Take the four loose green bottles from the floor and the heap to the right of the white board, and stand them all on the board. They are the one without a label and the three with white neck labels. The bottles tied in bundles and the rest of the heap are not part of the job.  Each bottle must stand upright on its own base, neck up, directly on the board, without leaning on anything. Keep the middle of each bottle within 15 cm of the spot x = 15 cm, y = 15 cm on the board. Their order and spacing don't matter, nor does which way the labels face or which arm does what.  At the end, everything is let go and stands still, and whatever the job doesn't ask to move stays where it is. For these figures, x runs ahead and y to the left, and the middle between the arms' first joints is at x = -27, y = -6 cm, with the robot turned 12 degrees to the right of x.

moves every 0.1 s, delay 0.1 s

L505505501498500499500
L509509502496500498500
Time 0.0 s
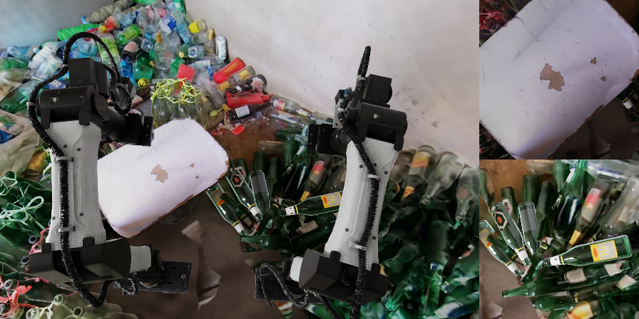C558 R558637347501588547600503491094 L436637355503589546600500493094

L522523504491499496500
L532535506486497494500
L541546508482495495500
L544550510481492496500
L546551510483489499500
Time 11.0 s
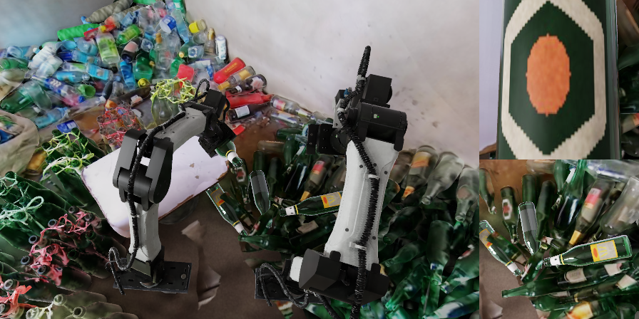C558 R558637347501588547600503491094 L491695386527594522575465556063

L472444505493475471490
L474443505494475471490
L475443505495475471490
L474442506495475471490
L474443506496475471490
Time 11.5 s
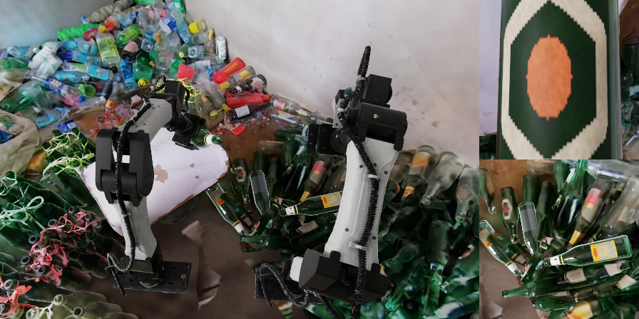C558 R558637347501588547600503491094 L471690390540590518540465585063

L475443508497475470490
L476445509499476470490
L476445511500476469490
L476447512500477469490
L475449512500477468490
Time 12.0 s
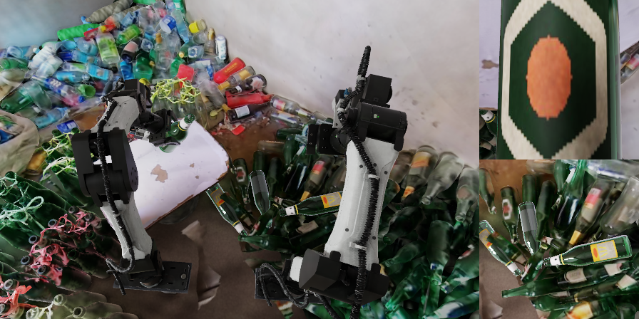C558 R558637347501588547600503491094 L451684391553581525492475597063

L474454512500478467490
L473459511500478466490
L474465511500480466490
L475467511502482467490
L485474512505487471490
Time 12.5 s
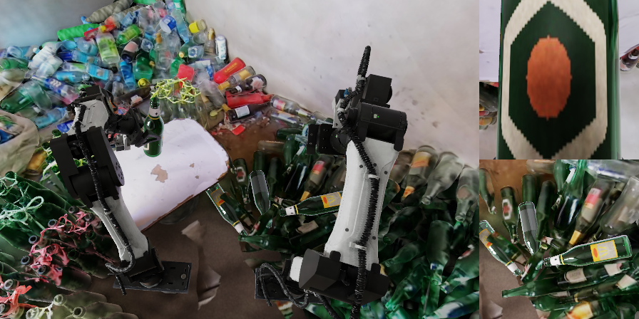C558 R558637347501588547600503491094 L433683393563569537455494589063

L493480513508491476490
L505484513511496482490
L512491511511500487490
L514497508509501490490
L512502505507502492490
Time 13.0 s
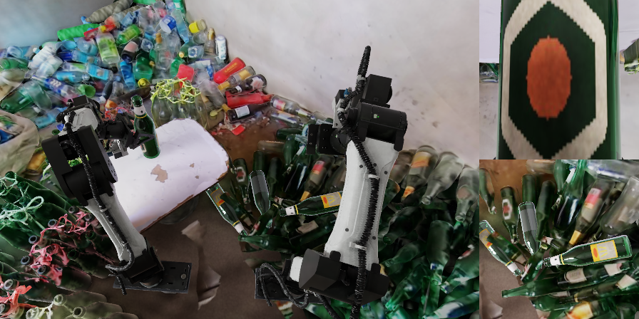C558 R558637347501588547600503491094 L427684395568558545444502583063

L510505503505502493490
L509508502503501495490
L509508501502501496490
L508508500501501496490
L507507499
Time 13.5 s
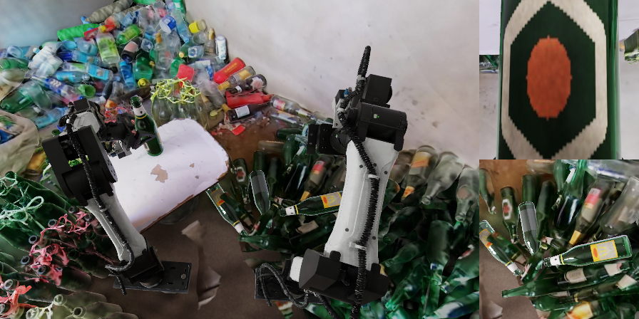C558 R558637347501588547600503491094 L428685397571552548443500582063

L507507499
L508507499
L507508499
L507507499
L507507499
L505505499499502498508
L502502499
L503502500500502498532
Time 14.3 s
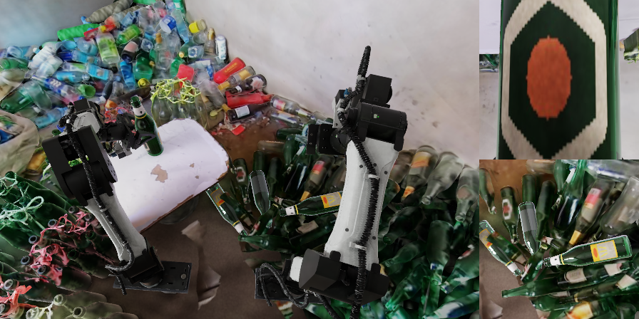C558 R558637347501588547600503491094 L428685397571551549443501582063

L503502500500502499531
L504498500501502498518
L505491500502502498500
L506489500503502497500
L506488500503502497500
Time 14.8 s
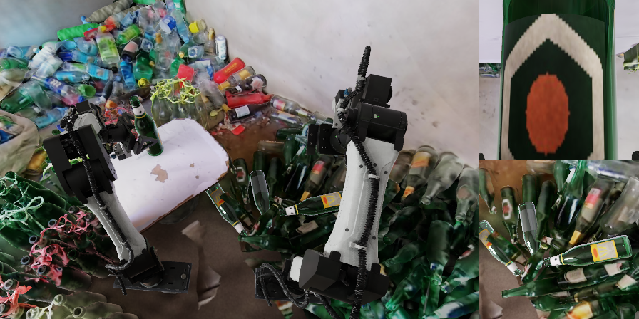C558 R558637347501588547600503491094 L427688397570553547444502583093

L501487497502502497500
L497485493502502497500
L487480487502501497500
L480476482503501497500
L473472478503499496500
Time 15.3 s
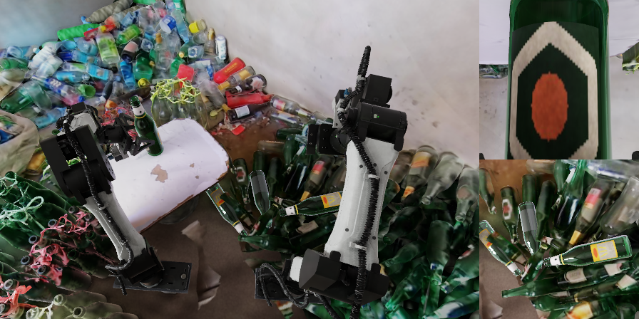C558 R558637347501588547600503491094 L424687395570554547444501583093

L471470474503497495500
L482473460497497500500
L493475447493498505500
L518481443488505513500
L537483441486510519500
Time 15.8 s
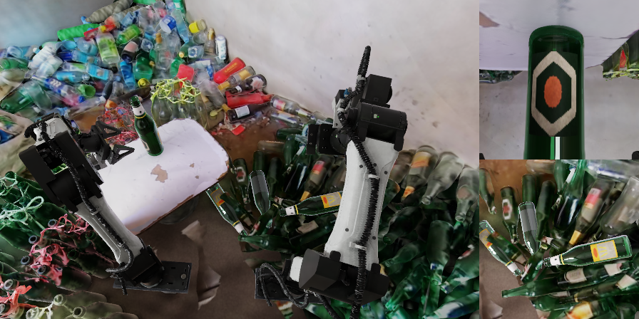C558 R558637347501588547600503491094 L410685382564560548438503579093

L549491449487516522500
L556500455487520523500
L556507463489523523500
L553509466492524523500
L548509471496525523500
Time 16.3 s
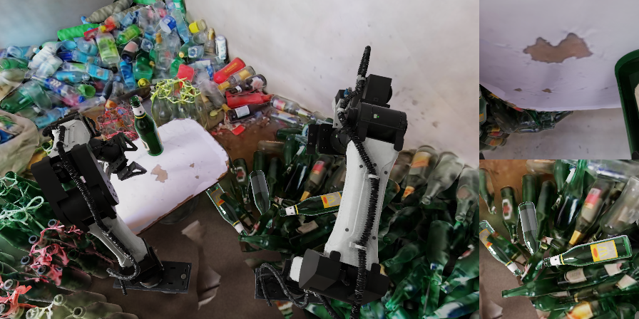C558 R558637347501588547600503491094 L427687364551583523457502590093

L544508477500525524500
L542508482503526523500
L540509485505527522500
L539510487507527521500
L538510489508528520500
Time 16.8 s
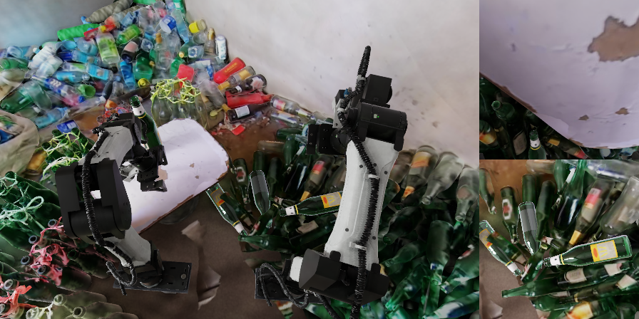C558 R558637347501588547600503491094 L446694354531595502493500600093

L538510490510528518500
L538510492511528517500
L537511493513528516500
L538512495514528516500
L539513496516528515500
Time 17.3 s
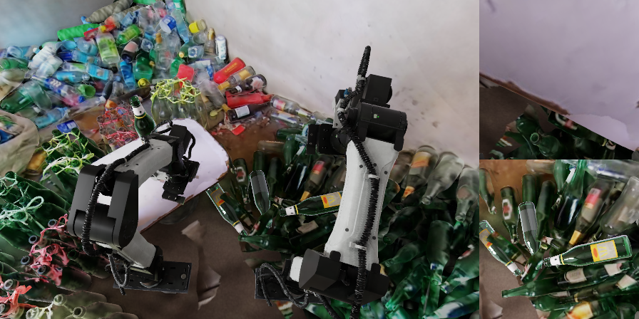C558 R558637347501588547600503491094 L463703347508600500534497594093

L540514497518527514500
L541519498519526513500
L541524499520525513500
L543533500522523513500
L545539502525521512500
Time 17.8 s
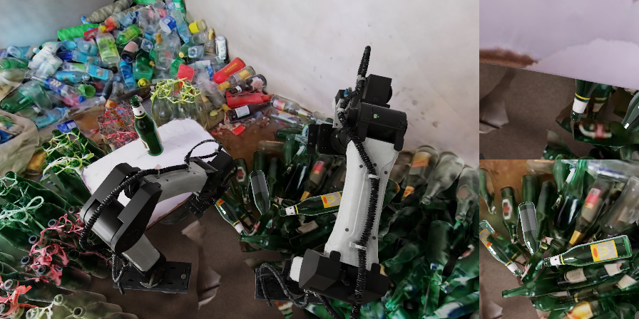C558 R558637347501588547600503491094 L479713341492598517569493572093

L544545506527517508490
L544547510529512504490
L538549517528505497494
L534550521526500490500
L525544525521495486500
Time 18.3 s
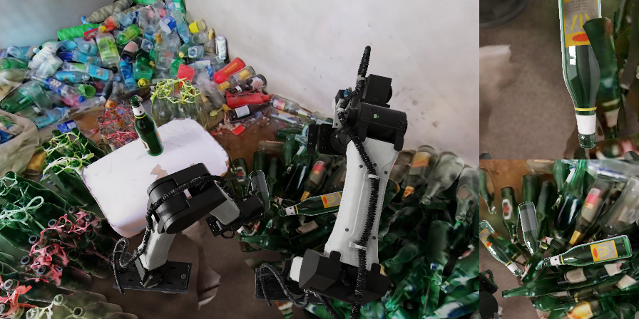C558 R558637347501588547600503491094 L491737337484589542587492549084

L519538526517494484500
L515525525513495485500
L511517524511496487500
L508507521508497490500
L507503517507499492500
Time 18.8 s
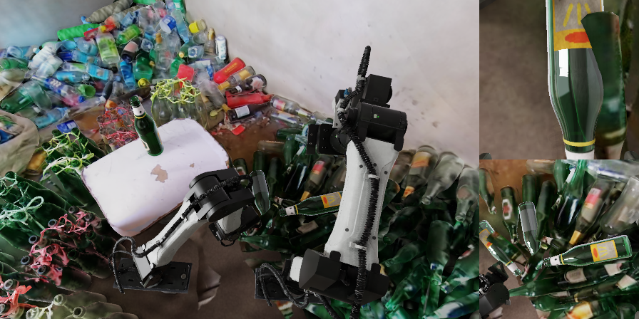C558 R558637347501588547600503491094 L492755342489585551583479552084

L508497512505500494500
L508495508504501496500
L507495505503501497500
L506495504503501498500
L505495504502501498500
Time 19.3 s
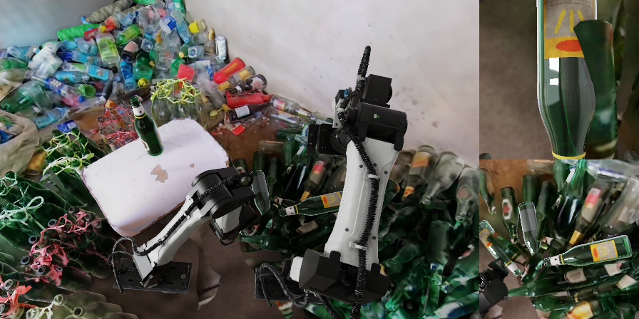C558 R558637347501588547600503491094 L493756345492584554581474552084

L504495503
L504495503
L504495503
L504496503
L504496503
L504496502
L503496502
L503496502
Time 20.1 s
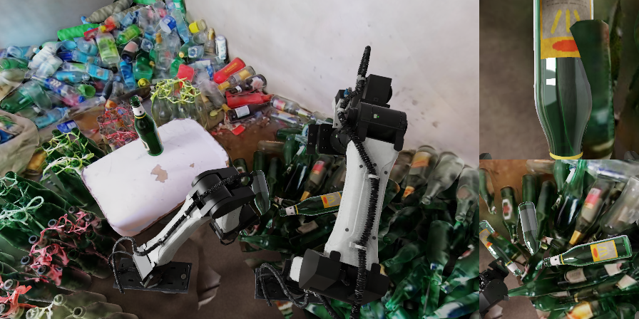C558 R558637347501588547600503491094 L494756345493584554581473552084

L503496502
L503496502
L503496502
L503496502
L502496501
L502497501
L502497501
L501497501
L502497501
L501497501
L501497501
L501497501
L499501505
L498504509
